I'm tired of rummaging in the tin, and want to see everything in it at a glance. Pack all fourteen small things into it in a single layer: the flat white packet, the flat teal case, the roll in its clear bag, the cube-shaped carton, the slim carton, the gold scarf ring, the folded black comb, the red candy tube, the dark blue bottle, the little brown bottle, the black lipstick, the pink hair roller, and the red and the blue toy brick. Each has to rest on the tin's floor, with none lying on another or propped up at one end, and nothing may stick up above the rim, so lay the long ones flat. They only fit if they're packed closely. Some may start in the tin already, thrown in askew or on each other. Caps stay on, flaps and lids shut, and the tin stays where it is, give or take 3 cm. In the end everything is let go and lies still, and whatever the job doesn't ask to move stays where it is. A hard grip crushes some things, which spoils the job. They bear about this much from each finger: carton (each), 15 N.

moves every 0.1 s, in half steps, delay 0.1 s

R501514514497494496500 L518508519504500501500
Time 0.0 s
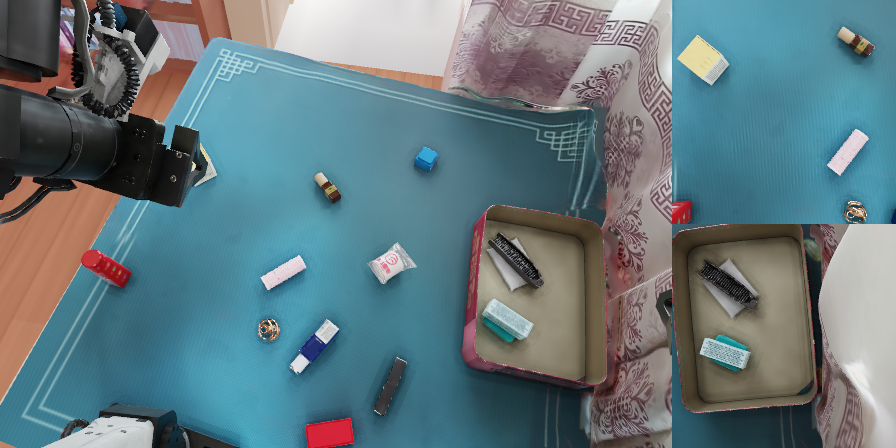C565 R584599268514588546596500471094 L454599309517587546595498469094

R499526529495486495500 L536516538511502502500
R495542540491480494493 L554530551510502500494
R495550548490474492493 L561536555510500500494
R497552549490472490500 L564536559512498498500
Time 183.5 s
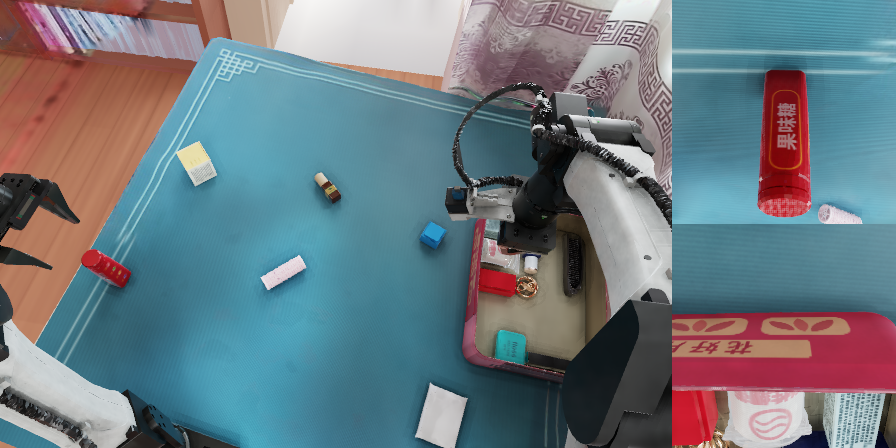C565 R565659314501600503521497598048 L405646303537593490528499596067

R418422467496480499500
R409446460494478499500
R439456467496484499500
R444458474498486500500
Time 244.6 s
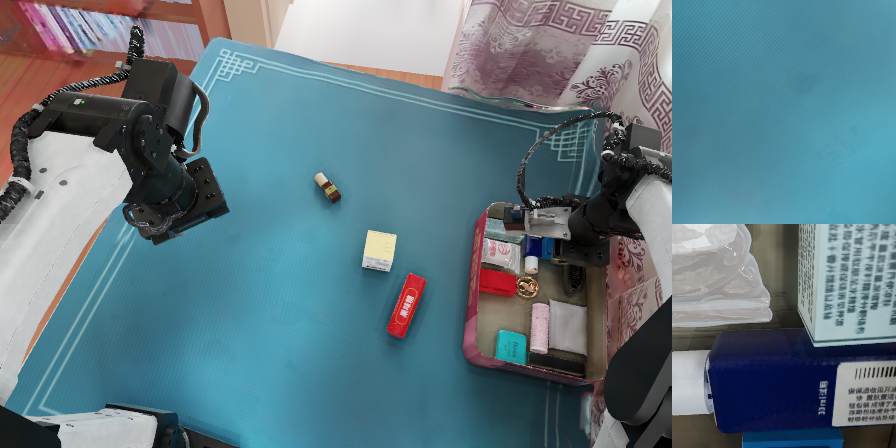C565 R590672313502600506521493598040 L453640310503599514590492543050

hold
R500478500
R500458500
R499428494
R496400491502502500500
R478390482502516502500
R459382475506532501500
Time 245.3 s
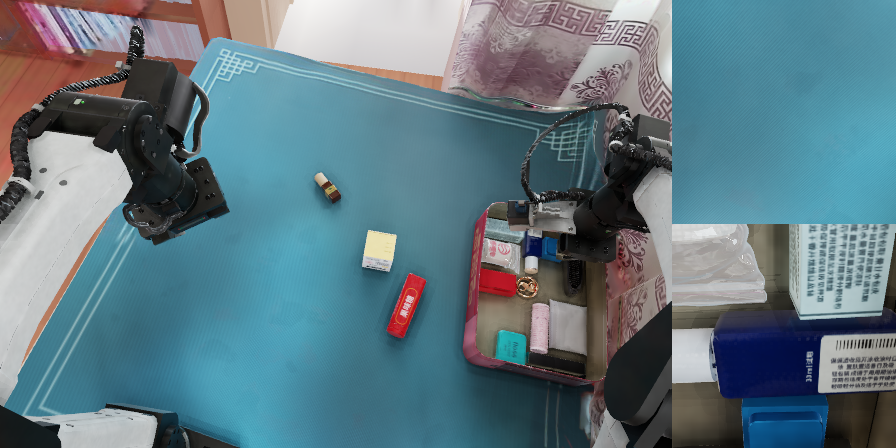C565 R590668313502600505522494597040 L453640310503599514590492543050

R445390466504544501500
R432404462502550502500
R426432455499554504500
R430456454495556507500
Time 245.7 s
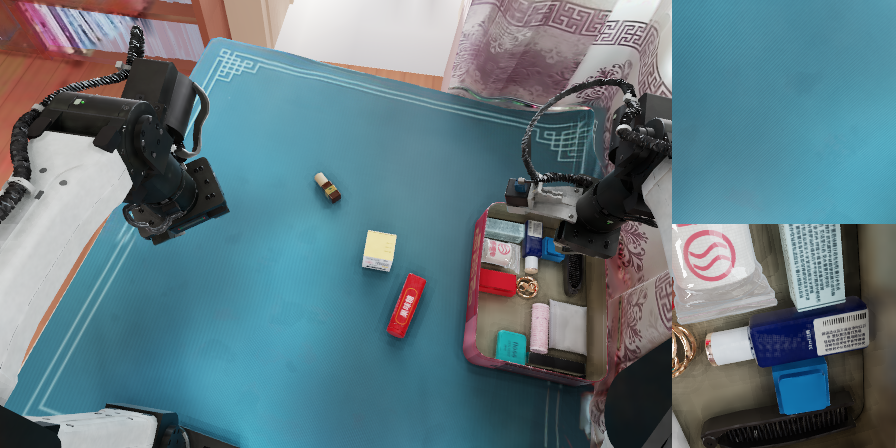C565 R582655310503600507542492591040 L453640310503599514590492543050

R435464459497558507506
R438462465501560504506
R437458467505560503500
R438456471506560501500
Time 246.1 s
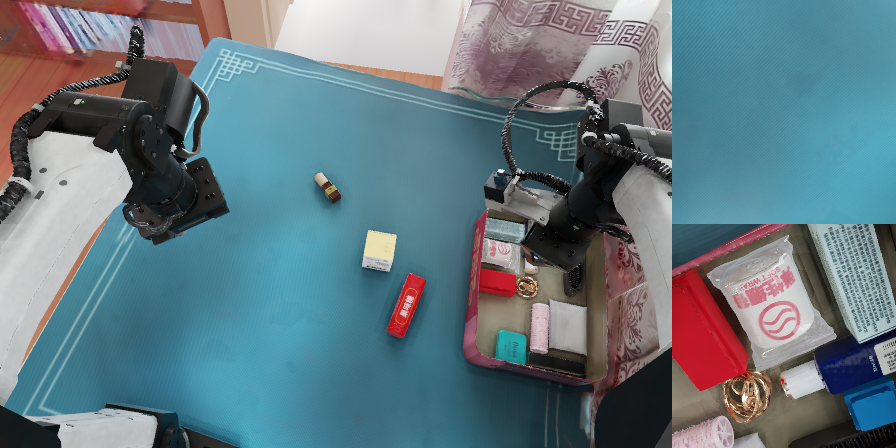C565 R573655306502600503561497579045 L453640310503599514590492543050

R440458475506560501500
R441464477506560501500
R443468476506560501500
R443470476506560501500
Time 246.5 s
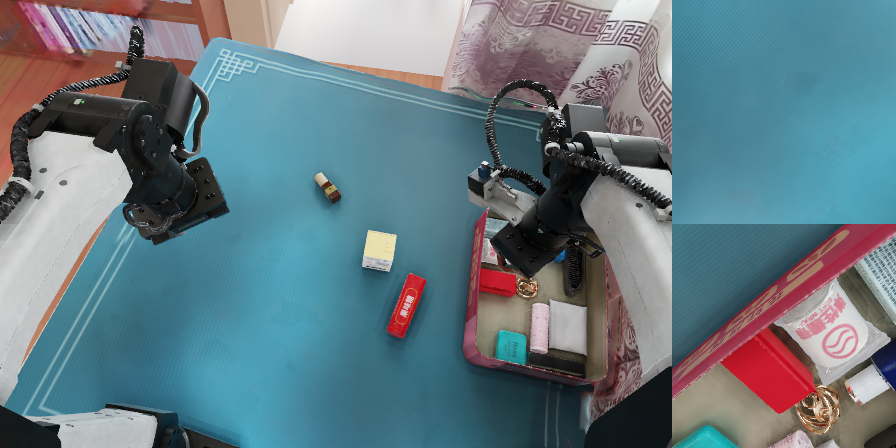C565 R563653302502600502580498560045 L453640310503599514590492543050

R443468480508562500507
R444468482510562500507
R446468482511562502500
R446470484513560502500
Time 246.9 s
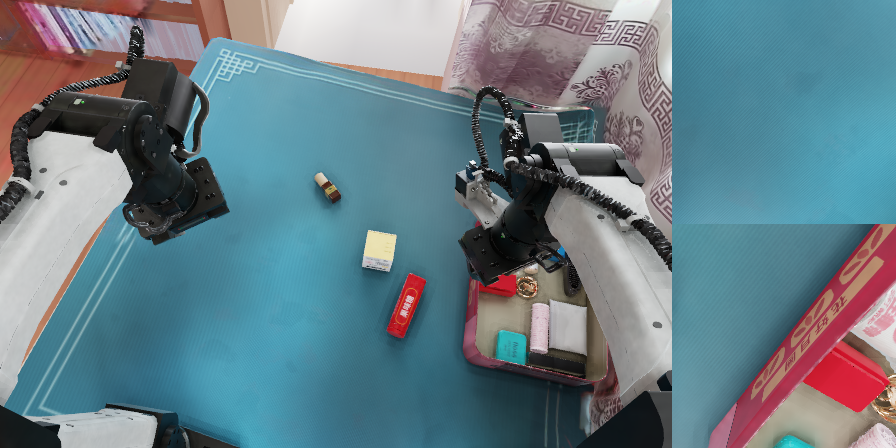C565 R553653298502600499593498537052 L453640310503599514590492543050

R446472486513560502500
R443474488513560502500
R442474493515562501500
R444476492515562501500
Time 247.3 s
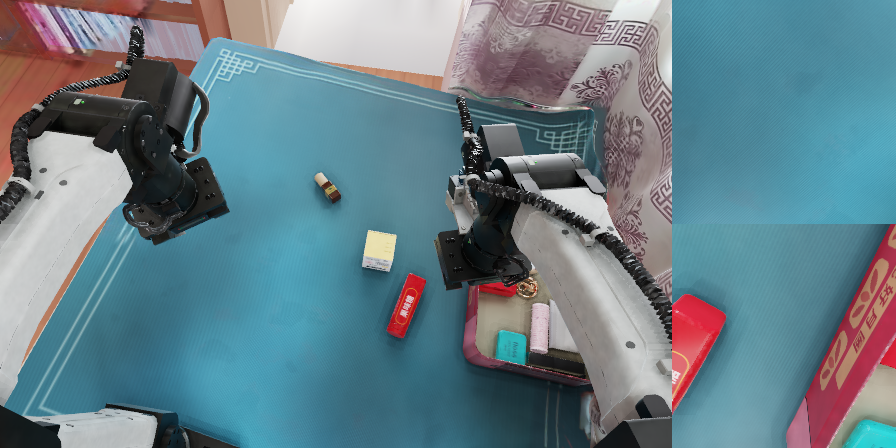C565 R544653294502600498599498511052 L453640310503599514590492543050

R446476492515562501500
R450476495515558501500
R463476499515546501500
R470478502515540501500
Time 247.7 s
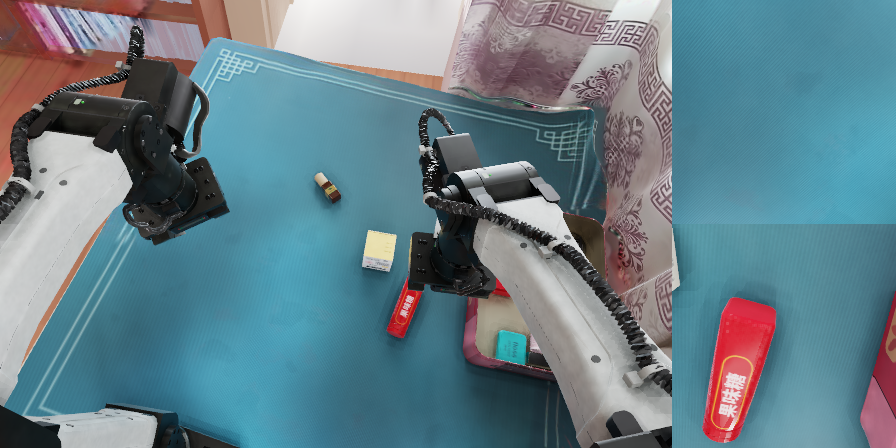C565 R535654291502600498599497485052 L453640310503599514590492543050

R476480503515534501500
R476478503515530501500
R478478504515524501500
R482480503515520501508
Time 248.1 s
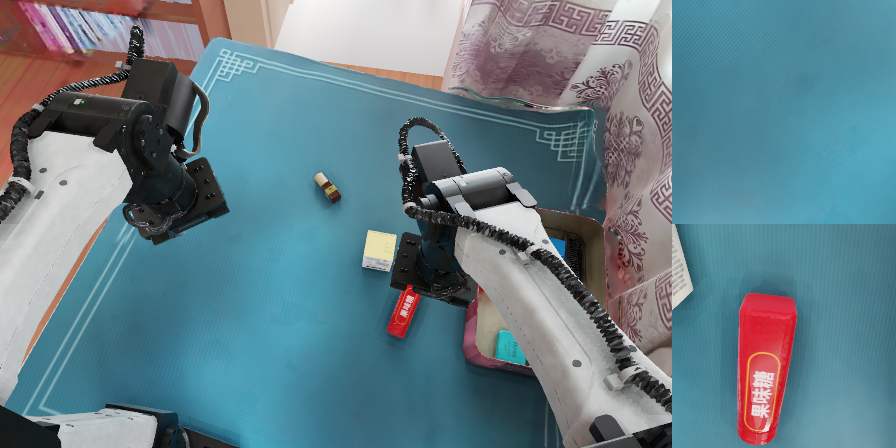C565 R531655290502600498595497470052 L453640310503599514590492543050

R486482503514518499508
R488484502512516500500
R489484504512514500500
R491480506513510502500
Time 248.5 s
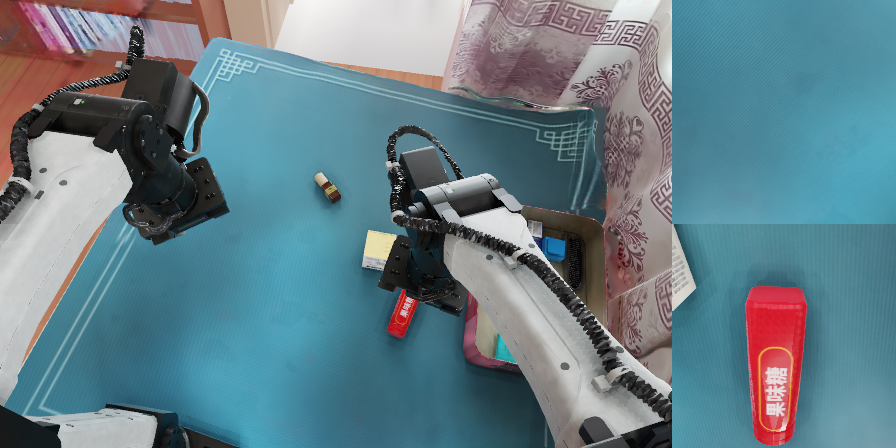C565 R528656289502600497593497463060 L453640310503599514590492543050

R495480505512506500500
R497476507512504500500
R497476507512502500500
R497476507512502500500
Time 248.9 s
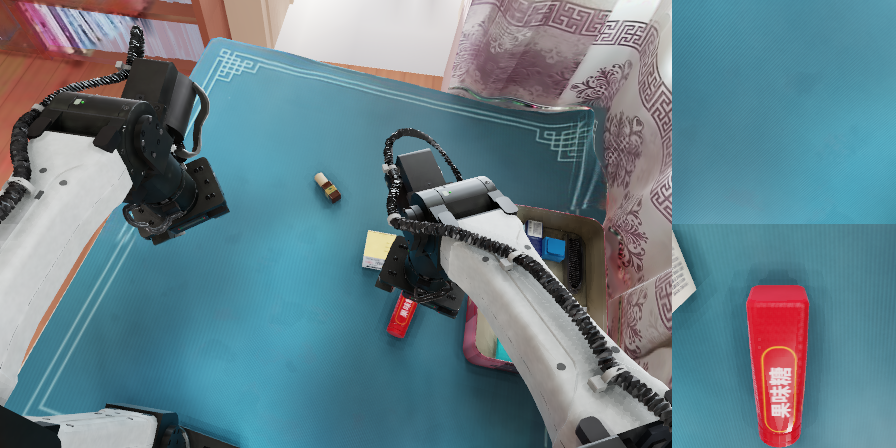C565 R528657289502600497592497460060 L453640310503599514590492543050

R497476507512500500500
R497478507510500500500
R499484506508500500500
R501494504
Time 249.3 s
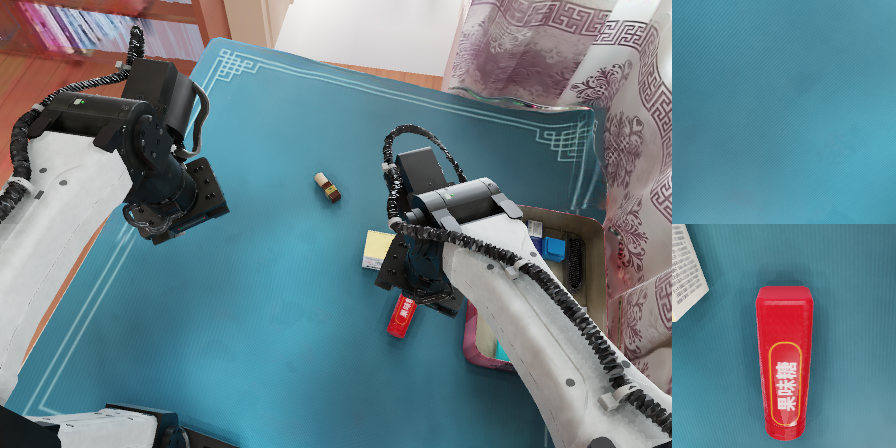C565 R527654290502600502591499460060 L453640310503599514590492543050

hold
hold
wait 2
R498526513504500501500
R495548525509500502500
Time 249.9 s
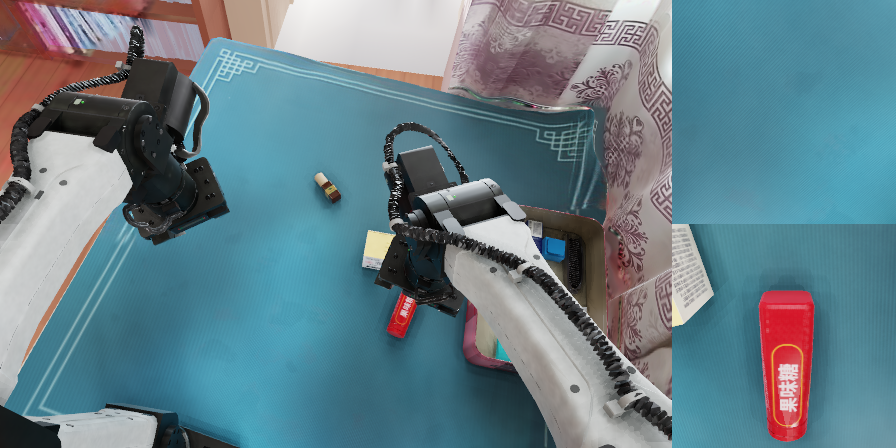C565 R527654290502600503591499459060 L453640310503599514590492543050

R496546523509500502500
R496550523507500503500
R497554519
R501560514
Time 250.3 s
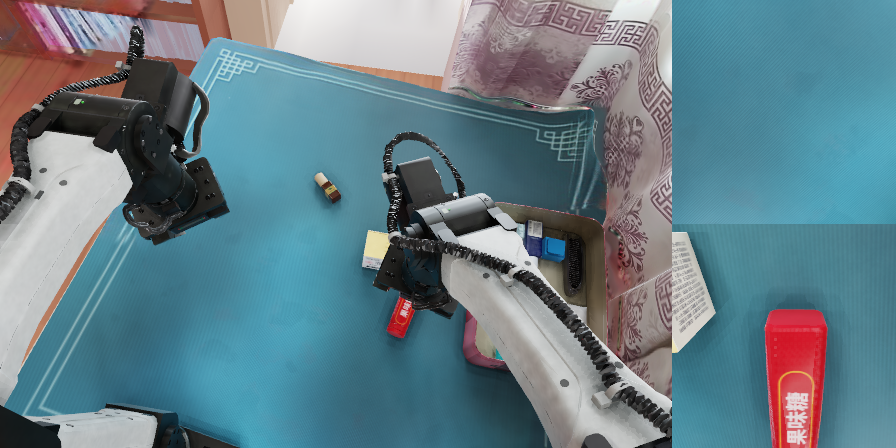C565 R527660292501600507591502459060 L453640310503599514590492543050

R502560510
R502550510
R503546504494500499500
R504544499491500498500
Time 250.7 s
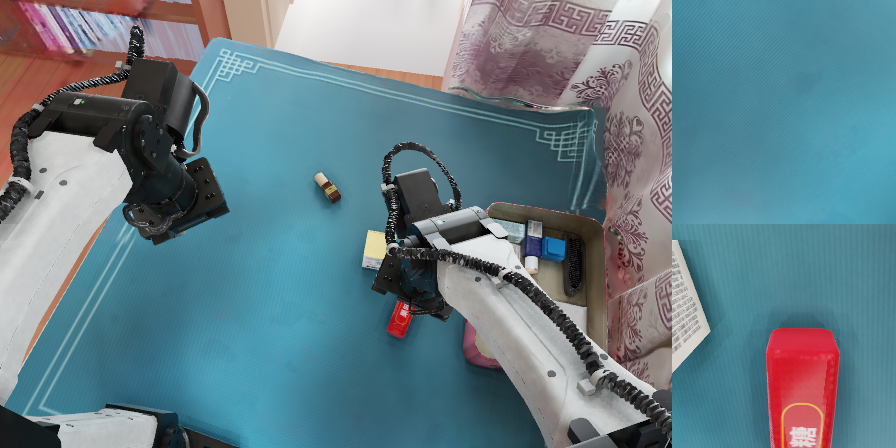C565 R527665292501600509591503459060 L453640310503599514590492543050

R505544495489500498500
R506546491489500496500
R506546491489500496500
R506544491489500498500
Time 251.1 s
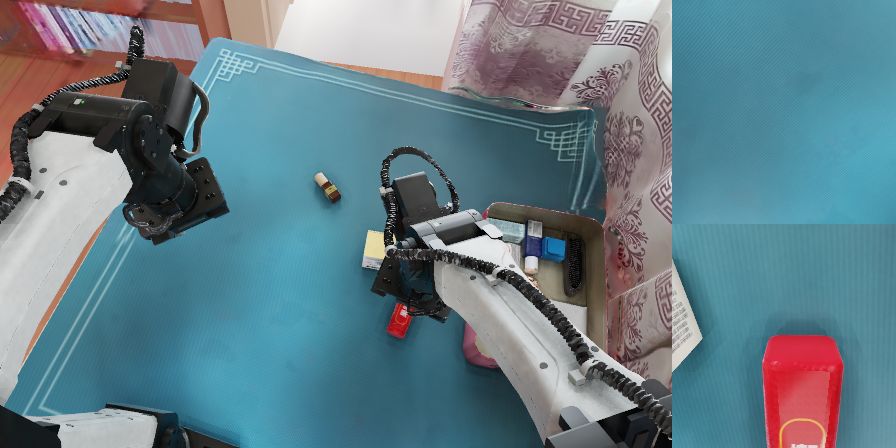C565 R527667292501600508591502459060 L453640310503599514590492543050

R507542493489500498500
R505536493489500498500
R503532495491500498500
R503528495491500498500
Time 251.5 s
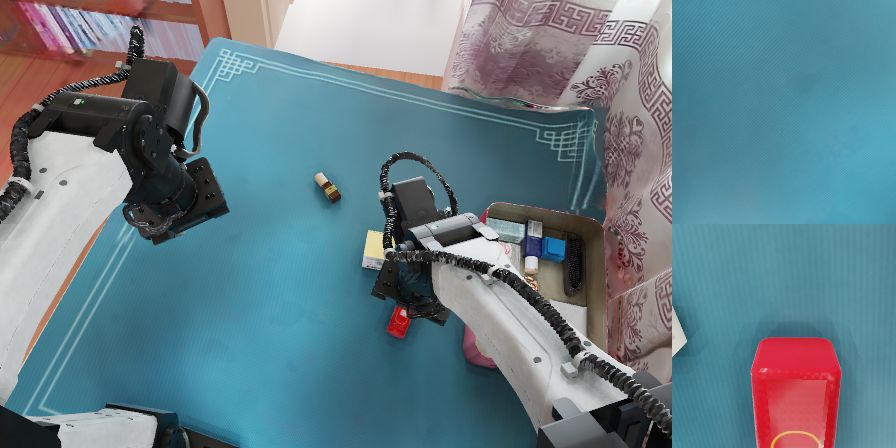C565 R527669291501600506591501459060 L453640310503599514590492543050

R506528497491500498500
R505528495491500498500
R505528495491500498500
R504522497494500499500
R502510500
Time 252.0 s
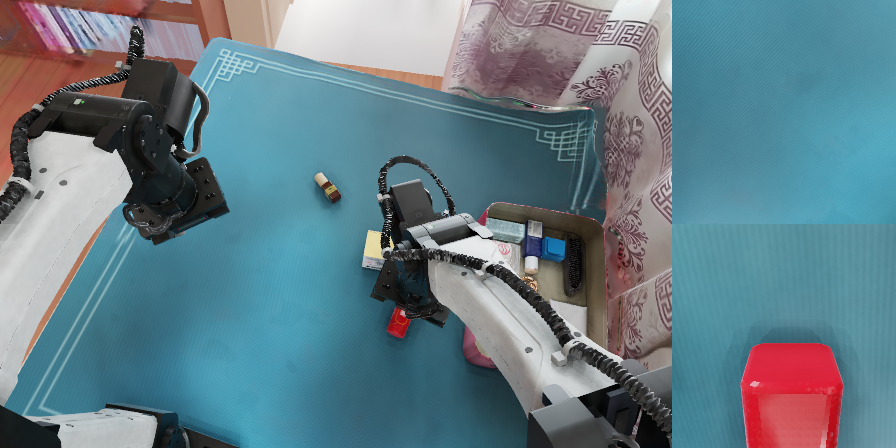C565 R527672291502600504591499459060 L453640310503599514590492543050

hold
hold
hold
hold
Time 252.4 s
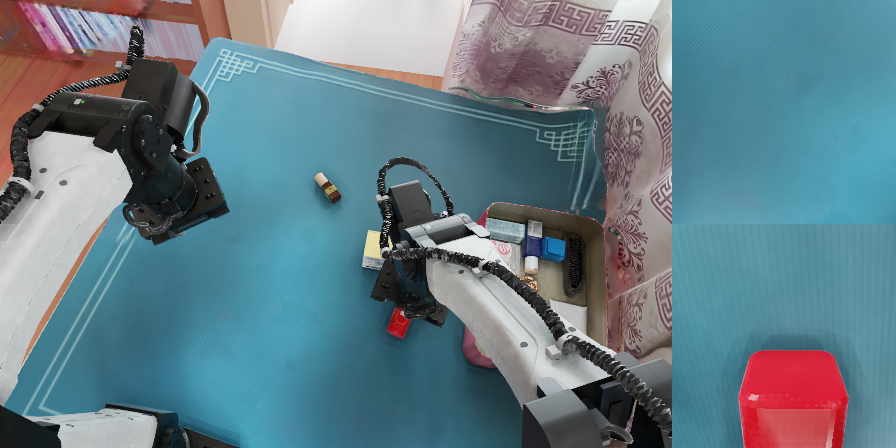C565 R527673291502600503591499459060 L453640310503599514590492543050

hold
R500500500500500500462
R500500500500500500462
R500500500500500500480
R500500500500500500494
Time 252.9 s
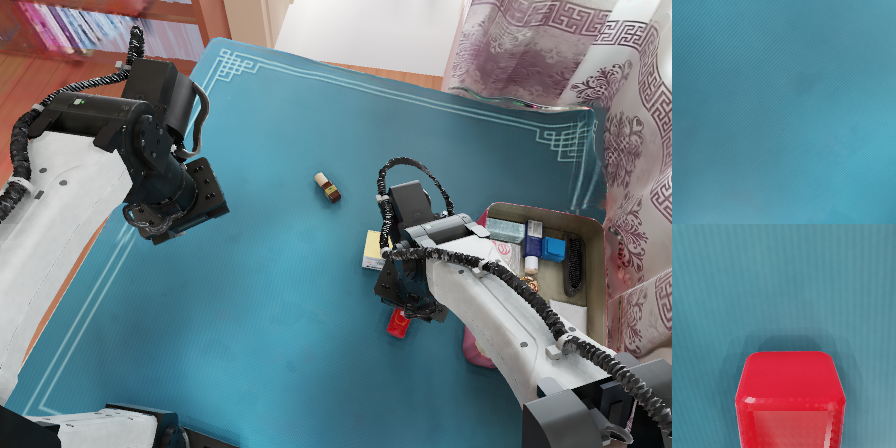C565 R527673291502600503591499459027 L453640310503599514590492543050

R500500500500500500494
R500500500500500500495
R500478500500500502505
R498456502
R500424500501498504500
R502392498
R527370491503492514500
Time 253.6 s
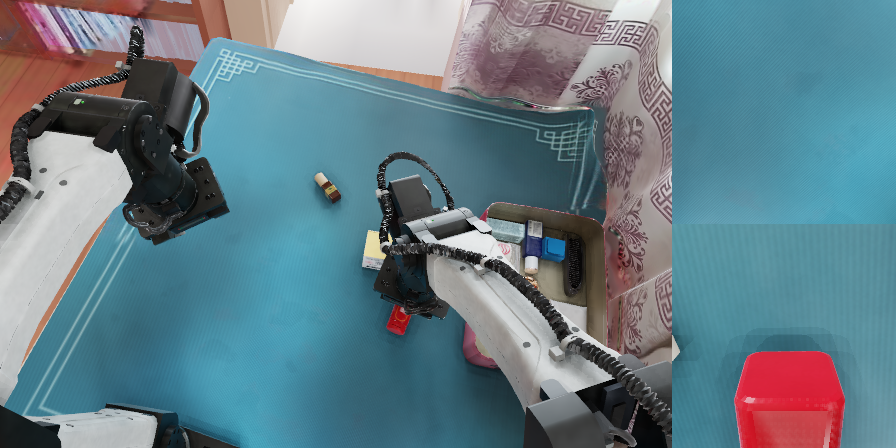C565 R527669292502600504591499459027 L453640310503599514590492543050

R552354484506486523500
R572378470507482527500
R576410459505478526500
R566438451501472526500
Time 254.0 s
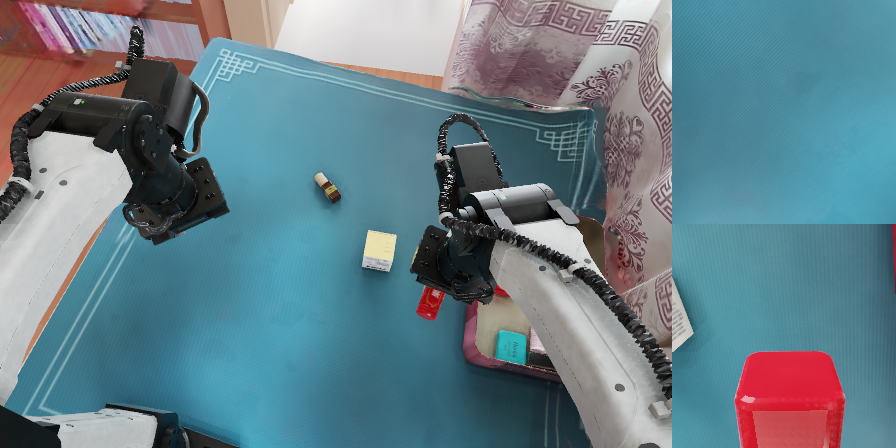C565 R538653293495599509592508461027 L453640310503599514590492543050

R540464452496474521500
R536480456500474520500
R532486463503476518500
R532486467507478517500
